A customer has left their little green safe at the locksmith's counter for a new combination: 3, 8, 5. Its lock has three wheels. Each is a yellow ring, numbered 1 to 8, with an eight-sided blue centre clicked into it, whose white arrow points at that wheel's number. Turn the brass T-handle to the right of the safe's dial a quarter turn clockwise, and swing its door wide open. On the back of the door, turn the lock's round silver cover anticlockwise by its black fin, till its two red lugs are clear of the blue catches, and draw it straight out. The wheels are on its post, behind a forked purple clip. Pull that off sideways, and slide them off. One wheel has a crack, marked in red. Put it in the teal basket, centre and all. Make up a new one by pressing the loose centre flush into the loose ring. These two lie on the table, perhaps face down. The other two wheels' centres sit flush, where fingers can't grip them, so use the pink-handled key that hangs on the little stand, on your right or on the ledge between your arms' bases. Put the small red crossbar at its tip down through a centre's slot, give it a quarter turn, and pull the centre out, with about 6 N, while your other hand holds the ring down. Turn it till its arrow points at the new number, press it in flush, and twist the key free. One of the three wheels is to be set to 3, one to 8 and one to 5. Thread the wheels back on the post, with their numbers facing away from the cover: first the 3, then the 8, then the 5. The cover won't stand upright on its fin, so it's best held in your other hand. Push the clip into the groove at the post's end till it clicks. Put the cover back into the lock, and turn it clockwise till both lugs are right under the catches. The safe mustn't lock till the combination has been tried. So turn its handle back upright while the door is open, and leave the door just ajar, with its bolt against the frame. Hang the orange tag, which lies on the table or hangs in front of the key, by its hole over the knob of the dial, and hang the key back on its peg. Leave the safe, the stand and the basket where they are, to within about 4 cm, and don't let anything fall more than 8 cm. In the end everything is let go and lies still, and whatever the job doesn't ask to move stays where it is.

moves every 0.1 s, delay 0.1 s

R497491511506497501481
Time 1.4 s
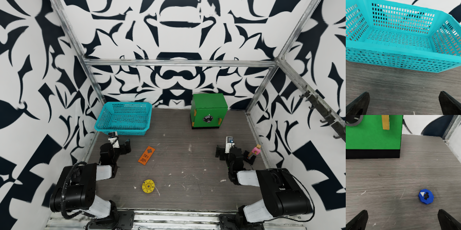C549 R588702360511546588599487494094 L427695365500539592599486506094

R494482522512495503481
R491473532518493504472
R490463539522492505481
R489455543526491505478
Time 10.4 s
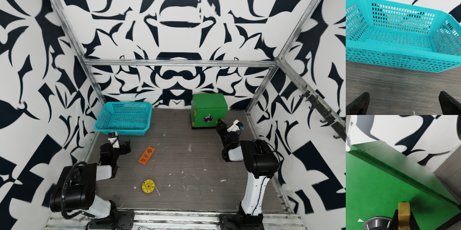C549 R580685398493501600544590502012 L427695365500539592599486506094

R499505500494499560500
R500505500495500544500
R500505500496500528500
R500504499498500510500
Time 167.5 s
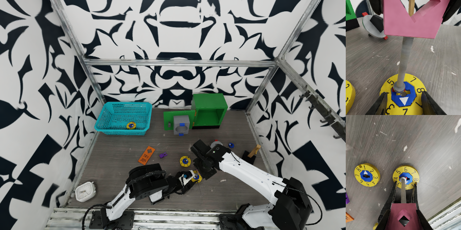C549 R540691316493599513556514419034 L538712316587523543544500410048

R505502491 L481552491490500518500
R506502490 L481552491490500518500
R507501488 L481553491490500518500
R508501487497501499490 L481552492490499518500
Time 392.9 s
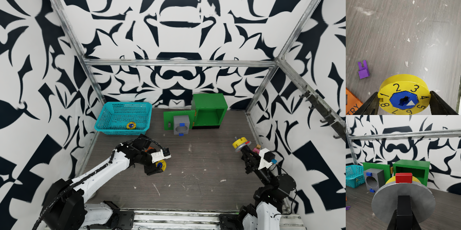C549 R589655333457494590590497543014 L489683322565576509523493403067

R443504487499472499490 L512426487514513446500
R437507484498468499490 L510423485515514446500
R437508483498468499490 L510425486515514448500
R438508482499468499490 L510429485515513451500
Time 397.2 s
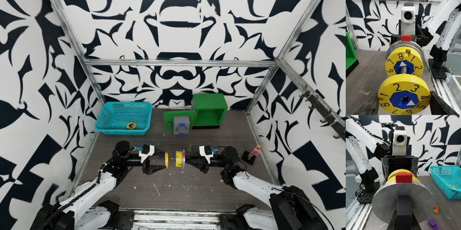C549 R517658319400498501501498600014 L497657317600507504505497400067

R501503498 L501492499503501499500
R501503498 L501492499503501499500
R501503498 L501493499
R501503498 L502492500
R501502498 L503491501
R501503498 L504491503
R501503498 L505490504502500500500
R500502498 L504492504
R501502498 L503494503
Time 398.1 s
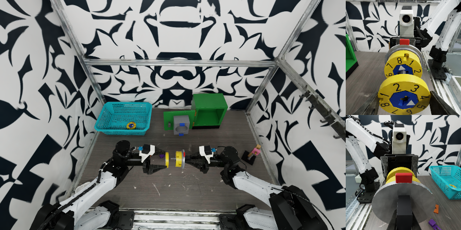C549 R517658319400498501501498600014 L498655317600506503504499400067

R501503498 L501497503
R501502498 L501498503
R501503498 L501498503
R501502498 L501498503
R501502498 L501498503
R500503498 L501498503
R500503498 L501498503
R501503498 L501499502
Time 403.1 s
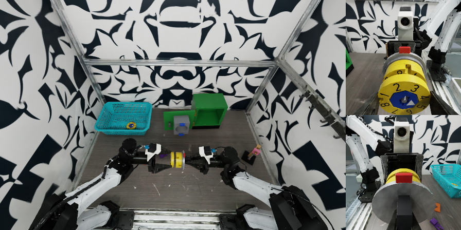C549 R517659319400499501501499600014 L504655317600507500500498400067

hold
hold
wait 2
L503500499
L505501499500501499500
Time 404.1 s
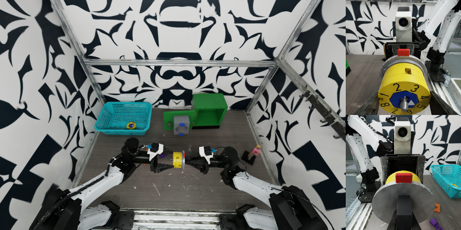C549 R518659319400498501501499600014 L506655317600506497497498400067

L507502499
L506503498
R498502498 L505504497
R498502498 L504504497
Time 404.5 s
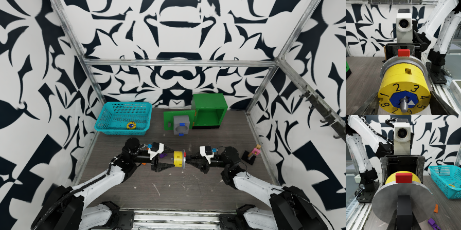C549 R518658320400498502502498600014 L507654318600504497497499400067

R498502498 L504504496
R498502498 L504504496
R498502498 L504504497
R498502498 L504504496
R498502498 L504504496
R498502498 L504504496
R498502498 L503502498
R498502498 L501500499
R498502498 L501500499500501500523
R498502498 L502500499500501500523
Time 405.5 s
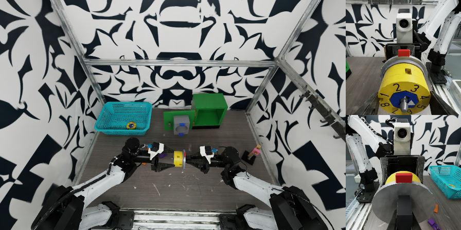C549 R518658319400498502502498600014 L507654318600504497497499400074

R498502499 L501501500499500500515
R500502501 L500502499
R500502501 L500502499
R500502501 L500502499
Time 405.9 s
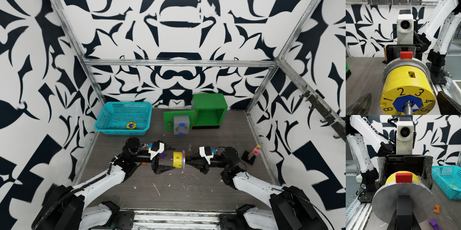C549 R517658319400498501501498600014 L507654318600504496497499400089

R500502501 L500502499
R500502501 L500502499
R500502501 L487501499
R500502501 L474501499
R500502501 L465502499
R500502501 L461506497
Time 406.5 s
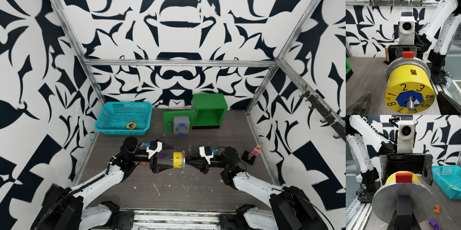C549 R517658319400498500501498600014 L502652320600503499499500400089

R500502501 L471521499495500512492
L480533504491497523492
L489542511489494533485
L490553515487490539489
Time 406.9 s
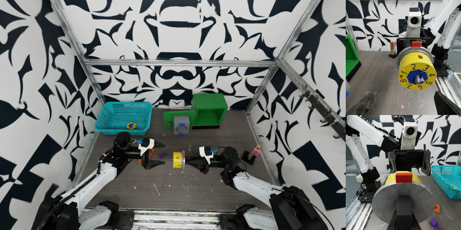C549 R517659319400498501501498600014 L496653325599515503503500400077

L489568517483487544484
L488574514482486546490
L486568516484486547484
L484562519486486547489
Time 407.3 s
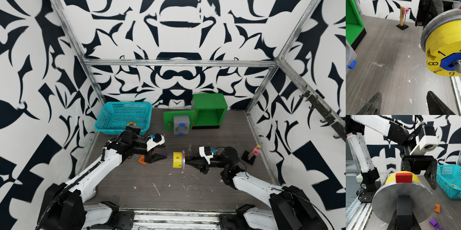C549 R517659319400498501501498600014 L497669333584554510517491402057

L482558521487485546487
L479557520487485546493
L478556519487484546500
L477553519487483546500
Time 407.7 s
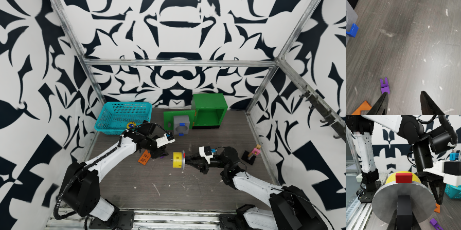C549 R517659319400498501501499600014 L497684342553584512532493406045

L476551518487483546500
L474549517487483546500
L473534506489487535500
L473520495492491524500
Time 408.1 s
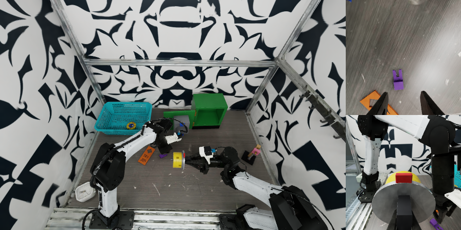C549 R517659319400498501501499600014 L497699352516598510546501411045

L475506487494494514500
L481500489495497509500
L487500491496498506500
L489499492497499505500
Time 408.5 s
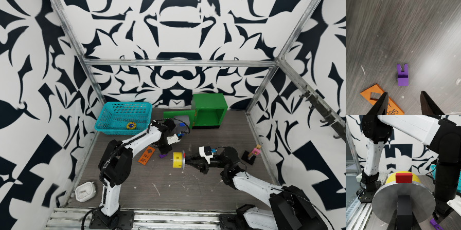C549 R517659319400498501501499600014 L494700351508599508549503413045

L490500492497499504500
L490500492497499504500
L490500491496499504500
L490500491496499504500
L490500491496499504500
L490500492497499504500
L491500492497499504500
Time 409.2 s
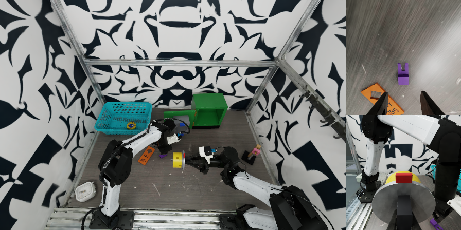C549 R517659319400498501501499600014 L493700350507599508549503413045

L492500493497499503500
L493500494497499503500
L493500494497500503500
L493500494498500502500
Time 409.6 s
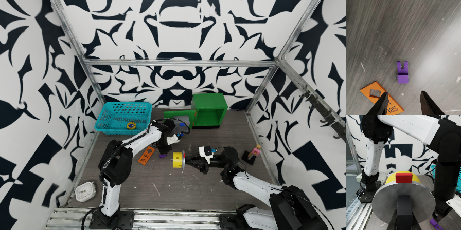C549 R517659319400498501501499600014 L493700350506600507550503413045

L494500495498500502500
L494500495498500502500
L494500495498500502500
L494500495498500502500
L494500495498500502500
L494500495
L495500496
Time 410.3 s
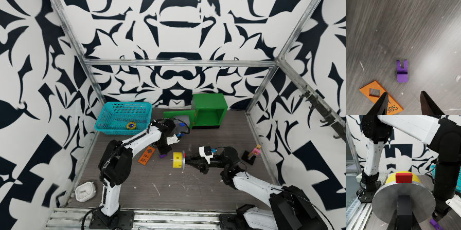C549 R517659319400498501501499600014 L492700349505600506550503413045

L496500497
L497500498
L497500498
L497500498
L497500498
L495511498498498502500
L493521498496497503500
L493522498496497503500
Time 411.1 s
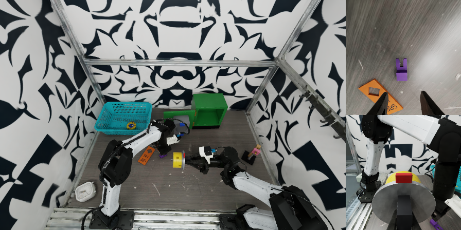C549 R517659319400498501501499600014 L492701349504600505550502413045

L492528499495496503500
L492530499495495503500
L493530500496495503500
L495528500497497502500
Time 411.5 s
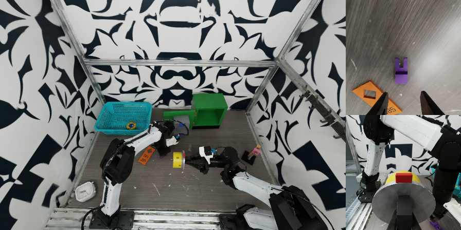C549 R517659319400498501501499600014 L490706348502600501552500415045

L496524500498498502500
L497522500
L497518501
L497518500
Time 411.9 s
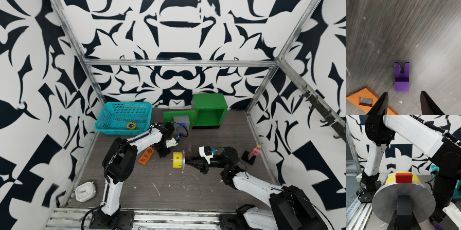C549 R517659319400498501501499600014 L490710349502600502553501415045

L497519500
L496521499498498501500
L496520499498498501500
L496517498498498501500
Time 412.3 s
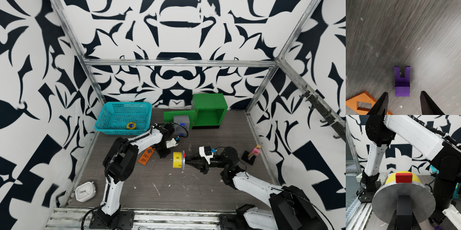C549 R517659319400498501501499600014 L490712349502600502553501415045

L497514499
L497512499
L497512498
L497512498498499501500
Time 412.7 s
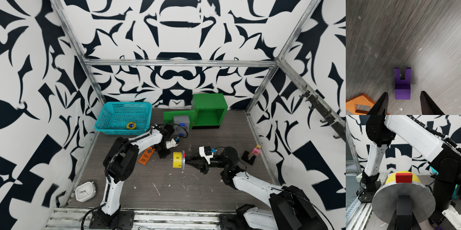C549 R517659319400498501501499600014 L490713349502600502553501415045

L497512498497499501500
L496512498497499502500
L496512498497499502500
L497511499
L497510499
L497509499
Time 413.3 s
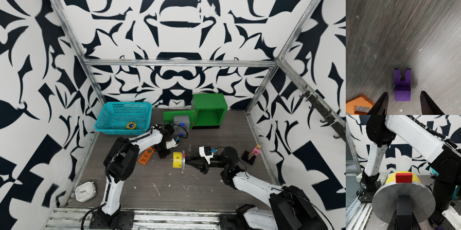C549 R517659319400498501501499600014 L490714349501600501553500415045

L497509499
L497509499
L497509499
L497509499
L498508499
L499506500
L500502500
hold
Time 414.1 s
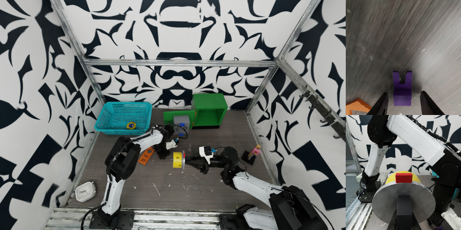C549 R517659319400498501501499600014 L489716349500600499553500415045

hold
hold
L500500501501499499466
L500500501501499499466
L500501500500499500481
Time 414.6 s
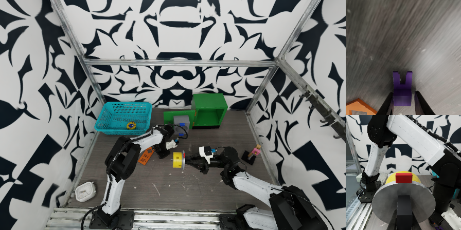C549 R517659319400498501501499600014 L489716349500600500554500416021

L500501500500500500490
L500500500500500500490
L500500500500500500490
L498488500
L495475500
L495464496502501495490
L496455493505503489490
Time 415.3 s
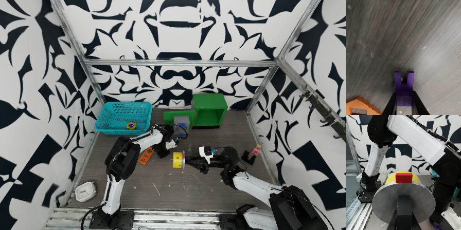C549 R517659319400498501501499600014 L488714349499600498555499416021

L500450485509507478490
L505451478511510469490
L510456476513513463490
L516458479515515460490
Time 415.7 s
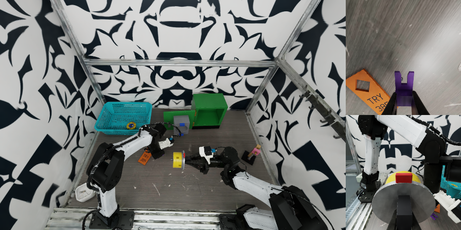C549 R517659319400498501501499600014 L483701341520598504552494415021

L521458481517516457490
L523456482519516456490
L523453481519517455490
L523450481520517455490
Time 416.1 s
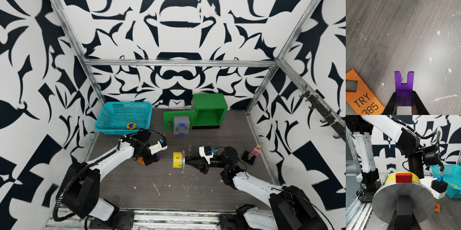C549 R517659319400498501501499600014 L484693333554583511541486410021

L523447480521518455490
L521446477522518455490
L519445475522518455490
L517443474523518455490
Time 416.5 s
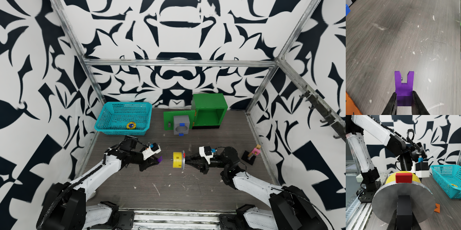C549 R517659319400498501501499600014 L486684326582555514527485405021

L517444475523518455490
L516444475523518455490
L519449481520515466490
L521451485517512476490
